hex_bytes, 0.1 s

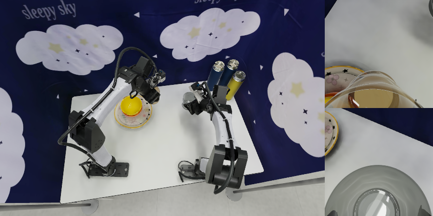R 145 775 456, -52 63 58, 77 5 63, 72. L -51 731 467, 33 91 24, 65 -3 -76, 71. Camera 937, 0 88 47, 100 0 0

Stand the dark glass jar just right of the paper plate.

7C98537BF7D57FF82B73B7F882E8557F17EF7F2815
